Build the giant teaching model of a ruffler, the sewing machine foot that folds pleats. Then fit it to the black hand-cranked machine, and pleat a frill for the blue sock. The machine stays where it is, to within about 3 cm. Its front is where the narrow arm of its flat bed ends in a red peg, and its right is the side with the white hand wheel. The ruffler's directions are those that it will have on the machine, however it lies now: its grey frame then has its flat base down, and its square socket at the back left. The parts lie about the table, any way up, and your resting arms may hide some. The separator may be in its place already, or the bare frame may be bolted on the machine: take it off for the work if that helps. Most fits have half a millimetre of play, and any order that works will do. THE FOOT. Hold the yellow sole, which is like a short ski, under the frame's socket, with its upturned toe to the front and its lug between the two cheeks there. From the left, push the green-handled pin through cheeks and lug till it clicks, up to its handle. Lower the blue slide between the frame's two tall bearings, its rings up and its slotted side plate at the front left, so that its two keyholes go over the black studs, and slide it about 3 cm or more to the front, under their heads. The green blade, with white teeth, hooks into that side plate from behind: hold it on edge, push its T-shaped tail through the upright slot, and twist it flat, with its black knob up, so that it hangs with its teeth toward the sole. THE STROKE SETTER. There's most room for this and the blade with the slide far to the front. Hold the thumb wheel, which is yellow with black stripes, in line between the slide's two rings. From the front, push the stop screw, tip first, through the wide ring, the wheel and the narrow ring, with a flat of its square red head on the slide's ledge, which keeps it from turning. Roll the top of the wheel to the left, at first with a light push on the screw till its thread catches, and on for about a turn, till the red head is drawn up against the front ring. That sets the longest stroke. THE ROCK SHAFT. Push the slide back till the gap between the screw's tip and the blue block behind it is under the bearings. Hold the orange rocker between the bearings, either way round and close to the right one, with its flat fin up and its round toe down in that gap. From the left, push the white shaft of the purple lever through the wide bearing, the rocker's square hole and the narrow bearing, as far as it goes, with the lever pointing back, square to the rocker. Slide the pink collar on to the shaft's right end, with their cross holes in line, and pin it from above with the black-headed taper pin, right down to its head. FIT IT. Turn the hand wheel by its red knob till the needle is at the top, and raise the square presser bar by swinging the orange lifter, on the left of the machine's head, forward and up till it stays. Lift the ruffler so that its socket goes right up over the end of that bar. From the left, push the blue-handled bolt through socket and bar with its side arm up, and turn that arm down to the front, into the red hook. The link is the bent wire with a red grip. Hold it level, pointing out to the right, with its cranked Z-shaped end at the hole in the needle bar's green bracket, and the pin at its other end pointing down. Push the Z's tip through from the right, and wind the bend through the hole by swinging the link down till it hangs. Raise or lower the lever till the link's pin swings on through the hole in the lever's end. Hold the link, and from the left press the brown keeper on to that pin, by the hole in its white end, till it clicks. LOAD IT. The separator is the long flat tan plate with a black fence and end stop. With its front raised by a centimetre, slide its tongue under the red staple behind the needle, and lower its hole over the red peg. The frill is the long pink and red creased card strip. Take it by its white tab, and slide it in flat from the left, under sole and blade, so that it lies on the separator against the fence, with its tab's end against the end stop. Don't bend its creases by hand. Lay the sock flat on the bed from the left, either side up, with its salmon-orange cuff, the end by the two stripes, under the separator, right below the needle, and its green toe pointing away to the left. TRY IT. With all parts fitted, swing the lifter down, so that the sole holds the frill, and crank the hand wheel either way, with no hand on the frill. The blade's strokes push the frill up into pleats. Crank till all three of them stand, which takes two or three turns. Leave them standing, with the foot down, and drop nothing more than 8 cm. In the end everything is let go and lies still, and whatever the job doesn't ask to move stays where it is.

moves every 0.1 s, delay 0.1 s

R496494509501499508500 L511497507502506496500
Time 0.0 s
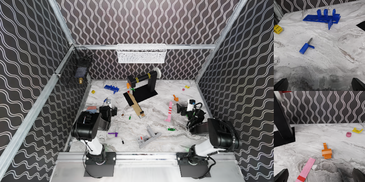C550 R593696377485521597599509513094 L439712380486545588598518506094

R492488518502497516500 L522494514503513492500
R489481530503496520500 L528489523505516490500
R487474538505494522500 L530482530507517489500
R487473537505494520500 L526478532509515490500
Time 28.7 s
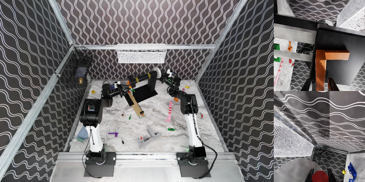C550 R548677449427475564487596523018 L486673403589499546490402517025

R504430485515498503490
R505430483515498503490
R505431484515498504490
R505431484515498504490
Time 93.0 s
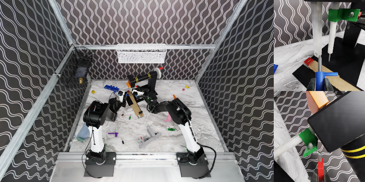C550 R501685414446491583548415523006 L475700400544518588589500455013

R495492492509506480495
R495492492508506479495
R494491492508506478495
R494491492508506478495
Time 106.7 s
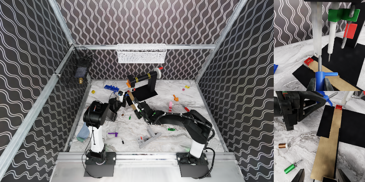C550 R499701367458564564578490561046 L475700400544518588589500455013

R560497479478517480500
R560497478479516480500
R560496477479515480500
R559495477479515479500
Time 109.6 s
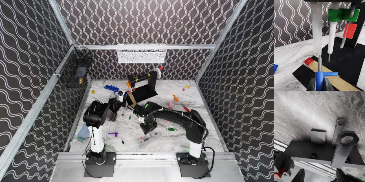C550 R519702320503597478584510554046 L475700400544518588589500455013

R530498509501502488500
R522498504501501490500
R515498500501499493500
R509499498500499495500
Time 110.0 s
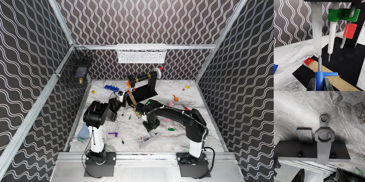C550 R525701323510597478586503551046 L475700400544518588589500455013

R504499499
R501500499
hold
hold
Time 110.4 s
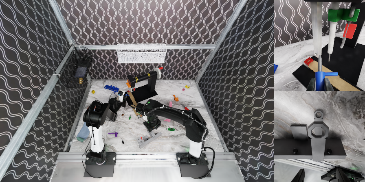C550 R528701323514597478586499552046 L475700400544518588589500455013

hold
R494507503502501503500
R489513506503502505500
R491520504503502504500
R496523501502502502500
R500523499
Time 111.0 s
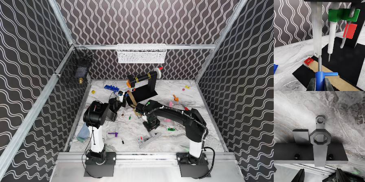C550 R526703324512597480586500551046 L475700400544518588589500455013

R499520499
R498516499
R498515498
R499513498500500501500
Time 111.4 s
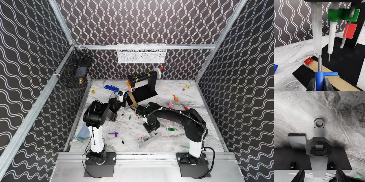C550 R527708324512597480587500550046 L475700400544518588589500455013

R501512497499500500500
R502511496499500499500
R503509495
R502507496
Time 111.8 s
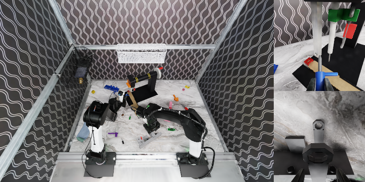C550 R527710323513597480587499550046 L475700400544518588589500455013

R501506497
R500505498
R500505497
R500505497
R500504498
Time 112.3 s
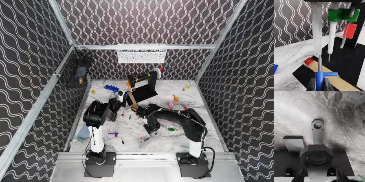C550 R528711323513597479587499550046 L475700400544518588589500455013

R499502499
hold
hold
hold
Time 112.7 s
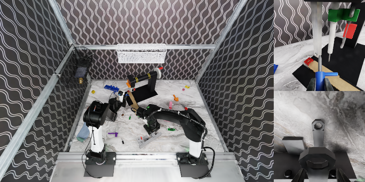C550 R528712323513597479587499550046 L475700400544518588589500455013

hold
R501499500500500500460
R501500500500500500460
R500499500500500500474
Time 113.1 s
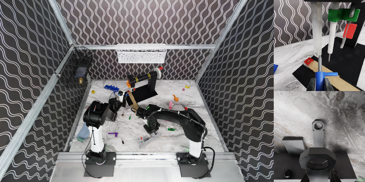C550 R528712322513597479587499550024 L475700400544518588589500455013

R501499500500500500480
R501499500500500500480
R501499500500500500480
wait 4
R505493497498500498490
R509486494497500496490
R509475494497500496490
R507465495497500497490
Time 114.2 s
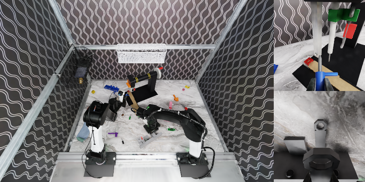C550 R529712322514597478587498550022 L475700400544518588589500455013

R503455497
R502451498500500500490
R498455503506502503490
R493461509511503506490
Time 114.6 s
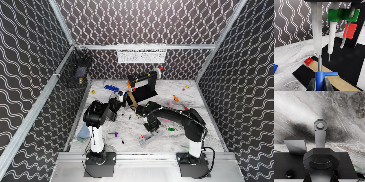C550 R529703322517596478586496550022 L475700400544518588589500455013

R493469509515504508490
R493476508516505508490
R494482507517505508490
R495488506517505508490
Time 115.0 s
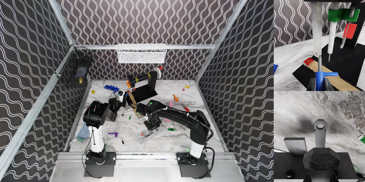C550 R528697324513598488588494548022 L475700400544518588589500455013

R495491507517505508490
R493491509518505509490
R491490511519506510490
R490490512520506510490
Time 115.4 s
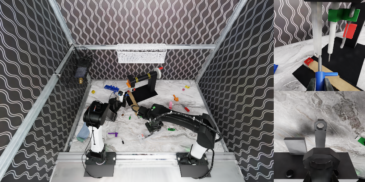C550 R529697324510599501590490543022 L475700400544518588589500455013

R490490513520506510490
R490490514520506510490
R490489514520506511490
R489488515521506511490
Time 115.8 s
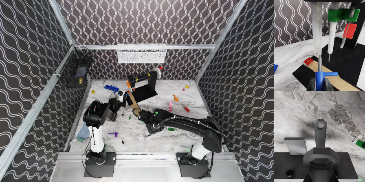C550 R530699324508599515591487538022 L475700400544518588589500455013

R488488515522506512490
R487487516522506512490
R487487516522506512490
R487486517522507513490
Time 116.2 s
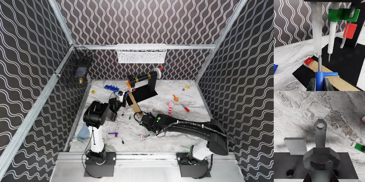C550 R531700324506596528593484534022 L475700400544518588589500455013

R487485517523507513490
R487485518523507513490
R486484518523507514490
R486483518523507514490
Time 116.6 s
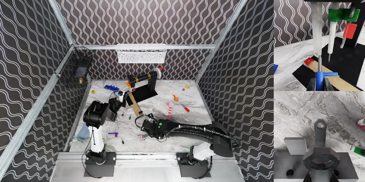C550 R531701325504591542594483529022 L475700400544518588589500455013

R486482518524507514490
R486481518524507515490
R486480518525507515490
R486480518525508515490
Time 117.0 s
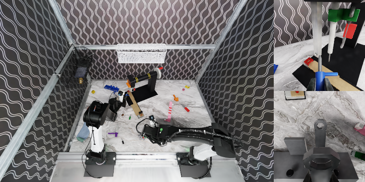C550 R532703325502584554595482524022 L475700400544518588589500455013

R485479518525508516490
R485478518525508516490
R486478518525508516490
R487478517525508516490
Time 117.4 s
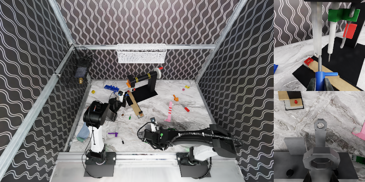C550 R532704326501576565597483519022 L475700400544518588589500455013

R487479517525508516490
R487480516525508515490
R487481516525508515490
R488482515526508514490
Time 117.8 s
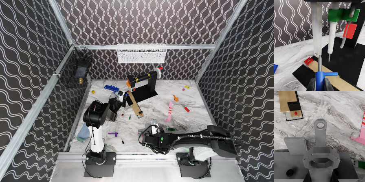C550 R531704328499565576598486513022 L475700400544518588589500455013

R489483514526508514490
R490482513526508515490
R489481513526508515490
R490481513526508516490
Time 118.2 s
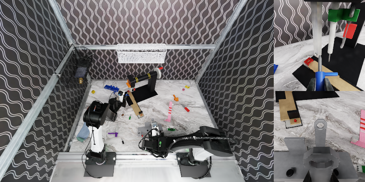C550 R531706329499554584599487509022 L475700400544518588589500455013

R490482512526508516490
R491482511526508516490
R489487509524507516490
R488490508521506516490
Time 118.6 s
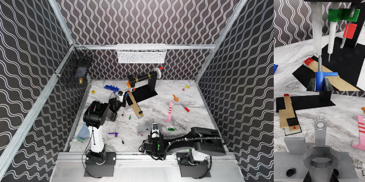C550 R531708330500540592600491504022 L475700400544518588589500455013

R489491507518505515490
R490487506515505514490
R492485506513504512490
R494485505512504509490
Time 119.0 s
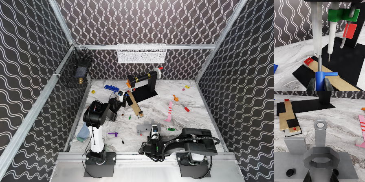C550 R530712331500534594600495502022 L475700400544518588589500455013

R496487504512504507490
R498489504511504504490
R498490504511503504490
R498489504510503503490
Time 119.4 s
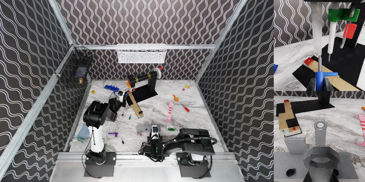C550 R530713331500533594600496501022 L475700400544518588589500455013

R498489504510503503490
R498488504509502503490
R497488504509502502490
R497487503509502502490
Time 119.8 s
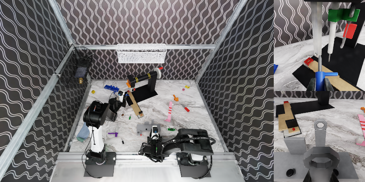C550 R530714331501531595600497500022 L475700400544518588589500455013

R497487504509502502490
R497487504508502502490
R497487503508502502490
R497488503507502503490
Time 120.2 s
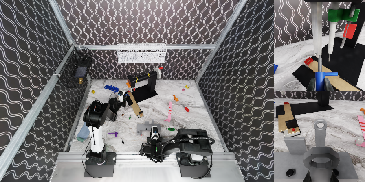C550 R530713331501530595600496500022 L475700400544518588589500455013

R497489503506502503490
R496491502504501504490
R497494501503501503490
R498497500
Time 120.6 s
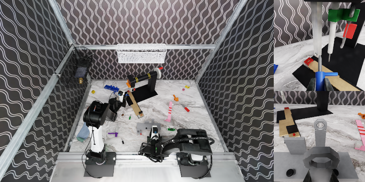C550 R530711332502525597600497499022 L475700400544518588589500455013

R499498500
hold
hold
R501502499
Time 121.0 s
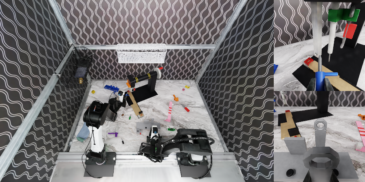C550 R529710332502523597600499498022 L475700400544518588589500455013

hold
hold
hold
hold
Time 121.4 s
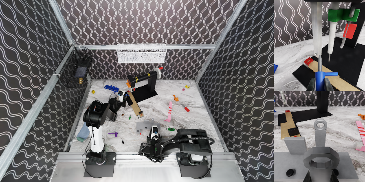C550 R529710332502524597600499498022 L475700400544518588589500455013

hold
hold
hold
R500505500
R499508500
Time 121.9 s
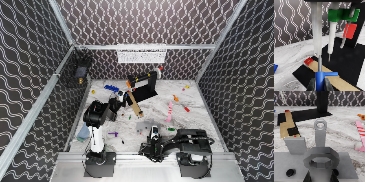C550 R530710332502524597600498498022 L475700400544518588589500455013

R499510500
R499510500
R498509500499499502490
R498510499
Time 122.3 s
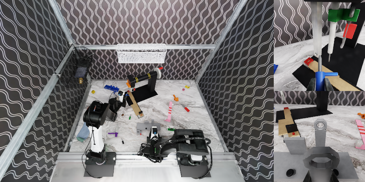C550 R530713332503524597600496498022 L475700400544518588589500455013

R499509499
R501508499
R502505499
R502504499498500500514
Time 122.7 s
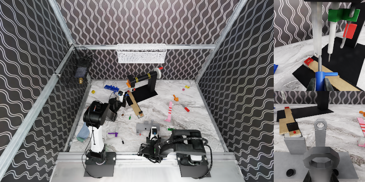C550 R529715332502524597600498498022 L475700400544518588589500455013

R503504499498500500514
R503504500498500500513
R502505499
R502505499
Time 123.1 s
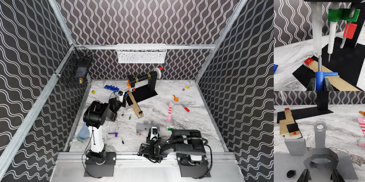C550 R529714332502523597600500498035 L475700400544518588589500455013

R502505499
R502505499
R502504499
R502504499
R501504500
R500502500
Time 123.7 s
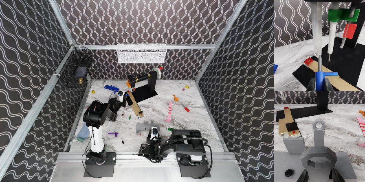C550 R529715332502524597600499498035 L475700400544518588589500455013

hold
hold
hold
hold
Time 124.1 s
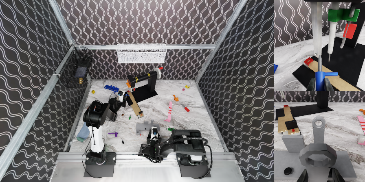C550 R530716332502525597600499498035 L475700400544518588589500455013

hold
R508496495500501497500 L502508497494505499490
R517492489500501493500 L505517494488510498490
R501487488500496497500 L505517494484514497490
R482482489500490501500 L503513497483515496490
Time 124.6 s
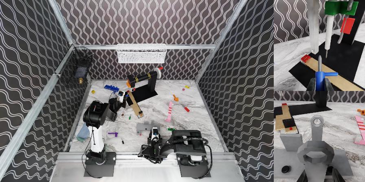C550 R531716330503526597600495498035 L476703399548522585587497451013

R471481493500487505500 L502506499484515495490
R473482497499482505500 L502502499483517494490
R476482499498478504500 L501502498481519492490
R481483501498474502500 L499502497479521492490
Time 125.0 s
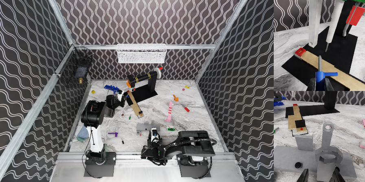C550 R528712328491527596599494511035 L475706401559532575581485443013

R480481503498472502500 L498503495477522491490
R483484504498470501500 L499507492475523491490
R483486502498469501500 L500512488474524491490
R483487500498468501500 L500519484471524491490
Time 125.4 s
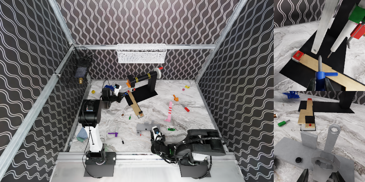C550 R530712329471534589593490534035 L472701405572536559569471434013

R482488498497467501500 L499521481469524491490
R483487497497467502500 L499517478469523490490
R484487496497466502500 L498512476469523489490
R486488495497465502500 L499508472468522488490
